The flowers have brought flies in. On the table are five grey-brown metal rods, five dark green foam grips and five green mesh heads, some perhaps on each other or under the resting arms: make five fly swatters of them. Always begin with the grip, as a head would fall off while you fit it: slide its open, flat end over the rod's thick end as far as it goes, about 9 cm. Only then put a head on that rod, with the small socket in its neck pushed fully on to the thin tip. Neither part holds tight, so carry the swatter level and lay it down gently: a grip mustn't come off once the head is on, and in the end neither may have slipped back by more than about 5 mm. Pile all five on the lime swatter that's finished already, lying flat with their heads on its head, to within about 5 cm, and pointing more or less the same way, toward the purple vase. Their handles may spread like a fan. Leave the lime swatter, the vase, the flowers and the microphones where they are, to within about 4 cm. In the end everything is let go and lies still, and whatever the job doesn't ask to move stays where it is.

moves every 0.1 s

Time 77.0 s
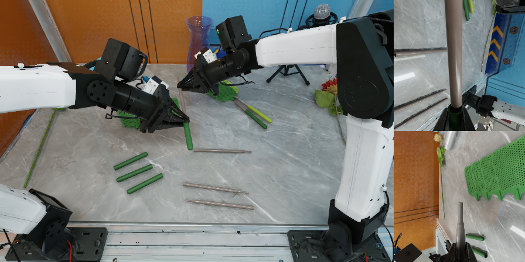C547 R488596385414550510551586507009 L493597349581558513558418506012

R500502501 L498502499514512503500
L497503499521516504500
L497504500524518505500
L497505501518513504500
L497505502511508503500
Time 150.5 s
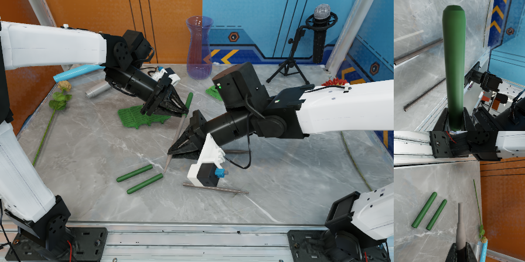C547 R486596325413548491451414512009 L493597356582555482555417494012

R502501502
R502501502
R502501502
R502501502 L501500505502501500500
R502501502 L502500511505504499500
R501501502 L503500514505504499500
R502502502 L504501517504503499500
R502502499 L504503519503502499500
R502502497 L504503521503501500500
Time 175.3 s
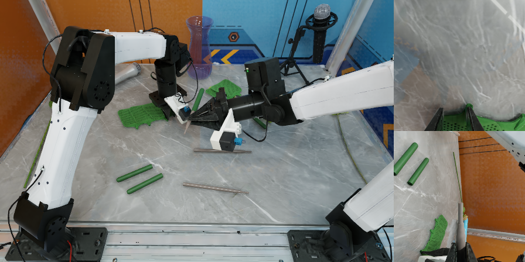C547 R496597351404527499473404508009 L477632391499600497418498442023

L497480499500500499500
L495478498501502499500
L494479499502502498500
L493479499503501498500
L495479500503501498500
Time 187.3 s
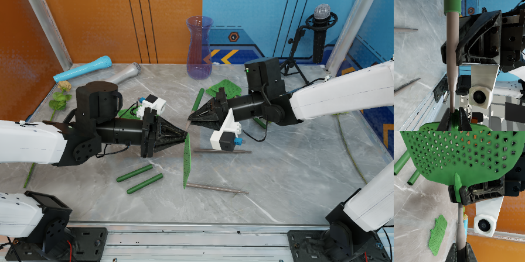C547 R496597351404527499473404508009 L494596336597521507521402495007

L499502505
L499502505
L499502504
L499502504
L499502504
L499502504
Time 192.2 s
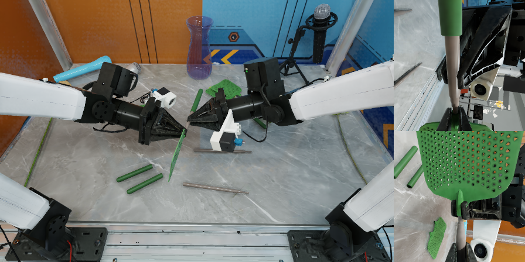C547 R495596350404526497474404507009 L493596339595523478522403493007

R502501503 L505501506498505500500
R501502502 L505501506499504500500
R499502500 L504501504
R499502500 L503501503
R499502500 L503501503
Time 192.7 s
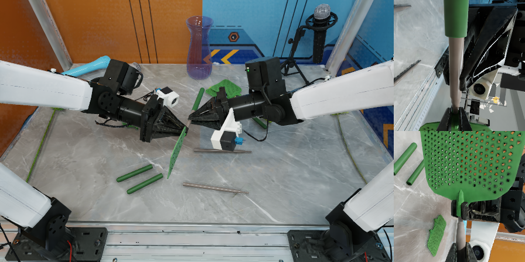C547 R496596351403526499474404508009 L493596340594522475522403496007

L503501503
L503501503
L503501503
L503500503
L503500502
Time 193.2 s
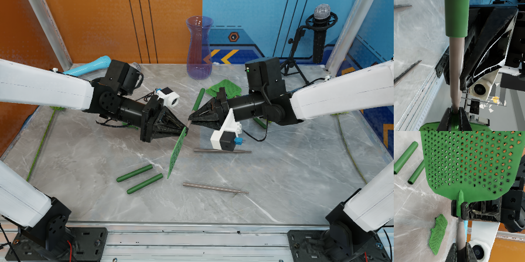C547 R496597351404527499473404508009 L493596340594522474522403496007

L503499502
L503499501
L503499501
L502499501
L502499501
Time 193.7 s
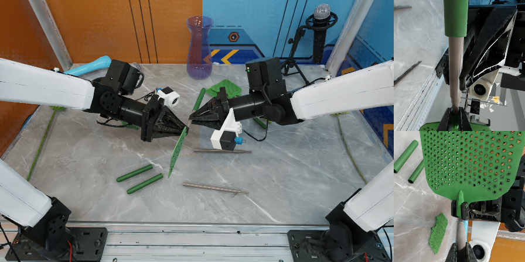C547 R496597352404527500473404508009 L494596341594522474522402495007

L502499500
L502499501
hold
hold
hold
L500499501501499500517
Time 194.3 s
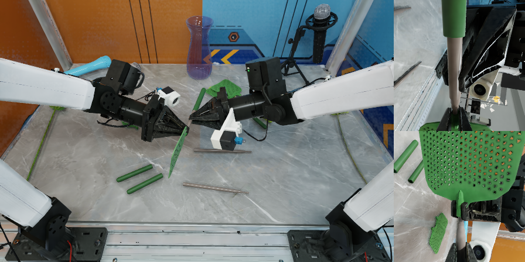C547 R496597352404527500473404508009 L494596341594522474521402494010

L500499501501499500517
L500500500500500500511
R501500503 L499502496497500501500
R501500504 L498503495496500501500
R501500504 L498503495496500501500
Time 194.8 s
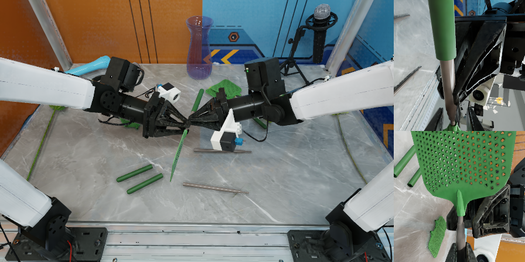C547 R495596351404526498473404508009 L494595343595522476521403491023

R501500503 L492501496497500501500
R501500503 L486500497
R501500503 L477497500
R500500502 L471491504
L460488504500503498508
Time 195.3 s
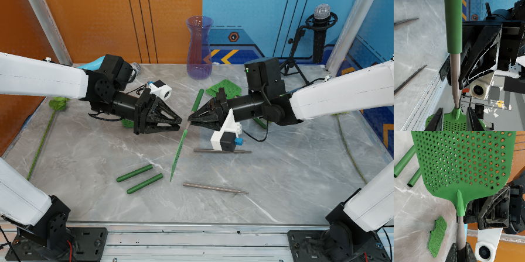C547 R495597351404527498473404508009 L488594346594525479524403491025

L451490500498505499508
R505502505498507497492 L454498490498509505505
R510503508496512495492 L459502480499513511500
R518505513494521491492 L467506476501517517500
R526505517493528488492 L474510473502519520500
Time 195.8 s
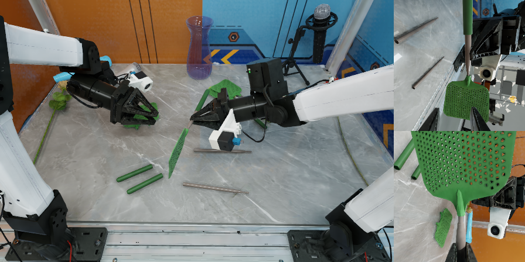C547 R498598353405532508470406513009 L474595350589537473533407483031

R532507521491533485492 L480515474502519522500
R535510524488536484492 L483519477502517523500
R537516525485538484492 L485521480504516524500
R538518524483539484492 L486520481505516524500
R536517523483539485492 L485519484507516523500
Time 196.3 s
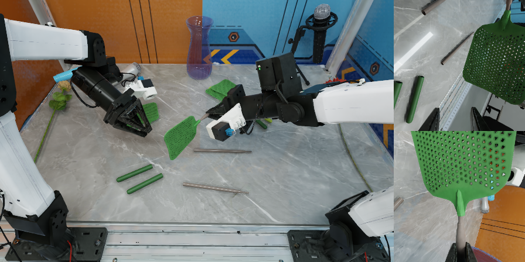C547 R507600360421548537464414535009 L469602345571559462550419468031

R534512523483539487492 L484517487510515523500
R530506524484538489492 L484516489512514522500
R528504524484538491492 L484515490513514522500
R526506523482538492492 L484516490514513521500
R526512521480538493492 L483518489514513521500
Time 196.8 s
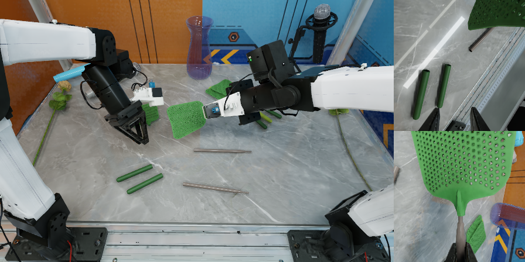C547 R517603370452568555478430568009 L466609342543582464559444442031

R526514519479538494492 L482520488514513521500
R526513517479539496492 L482520489515513520500
R525511516479538498492 L481520491516512520500
R526510515479538500492 L481520492517512519500
R526510514480538502492 L482518494517511517500
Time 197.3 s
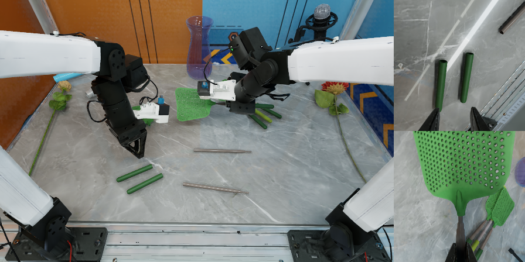C547 R523606378477583551510449586009 L462616338518596477555471422031

R528511514479539503492 L483516496517510516500
R528511514480539504492 L484514497515509514500
R526511513480538506492 L486513498514508512500
R525511511481538508492 L487511498512506510500
R524510511481538509492 L488510498510505509500
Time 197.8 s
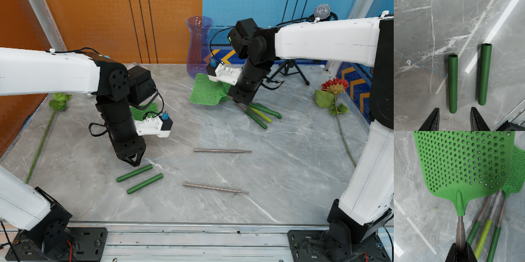C547 R531609387492592539553470580009 L459621337504600494547493412031

R523511511482537511492 L490506499507503506500
R520511511482537513492 L491504499504501505500
R517518511484535515492 L492502498502500503500
R512524513486533515492 L493502496
R505530511489523512492 L493502495
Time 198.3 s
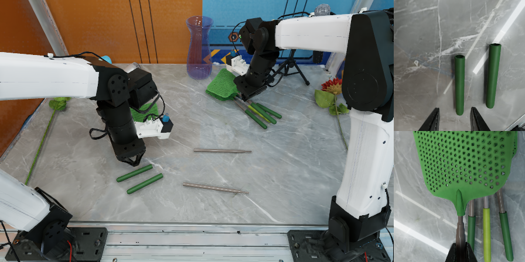C547 R538614394493596528583490555009 L458621338501600499545499411031

R498533511493515508492 L493502494
R494528510497508505492 L494502495
R493524510499504504492 L496501496
R493519510500502503492 L497500497
R494517509 L498500497
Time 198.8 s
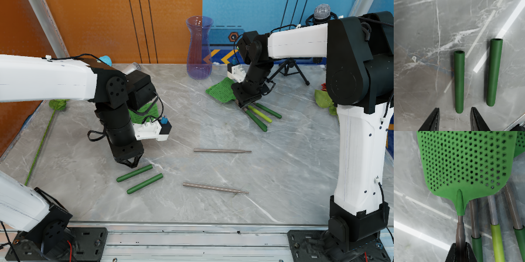C547 R537626398491597525590497544009 L457622337500600499545499411031

R493514509 L499500497
R492510511 L499500498
R491505514
R491502515
R494502509
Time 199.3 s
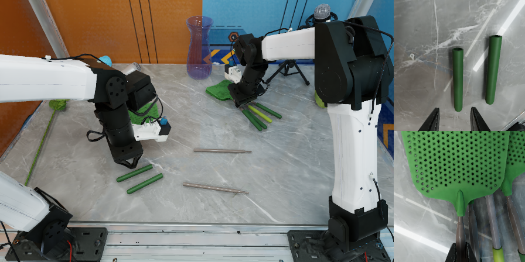C547 R536629403491596525590497543009 L456622336499600499545499411031

R496502502
R498503497
R499503497
R499503497
R499503497
R499502497
R499501498
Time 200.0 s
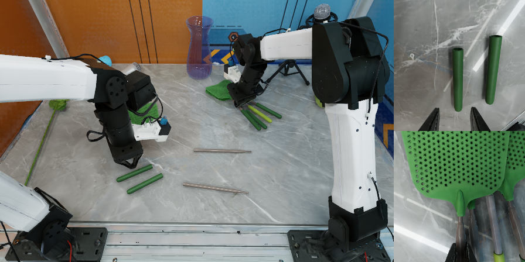C547 R535630404490596524590498543009 L456622336499600499545499411031

hold
hold
hold
hold
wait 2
R500500500500500500514
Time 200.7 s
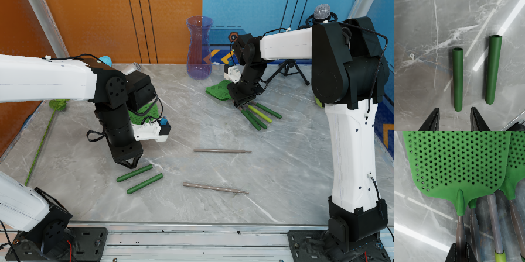C547 R535630404490597524590499543009 L456622336499600499545499411031

R500500500500500500508
R500500500500500500506
hold
hold
hold
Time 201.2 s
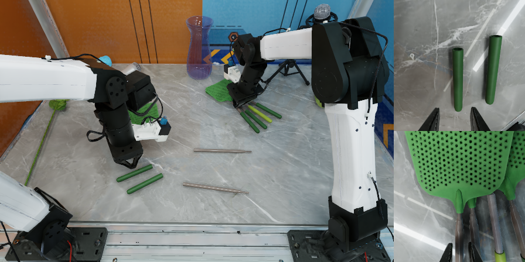C547 R535630404490597524590499543017 L456622336499600499545499411031

hold
R500494500
R500488500
R500478500
R501471499
R501465495500503500513
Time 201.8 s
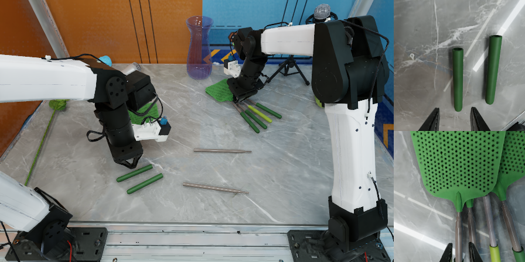C547 R535625405490597524590499543020 L456622336499600499545499411031

R501461491500505500513
R499467479500517500508
R497469470501527500500
R496474463502534499500
R499481461502539499500
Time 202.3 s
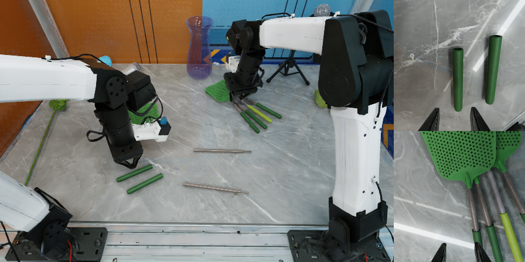C547 R531617396494597523598501522030 L456622336499600499545499411031

R503487463502542498500
R506490464502544498500
R506490465502545498500
R506489464503545498500
R507490464503545497500
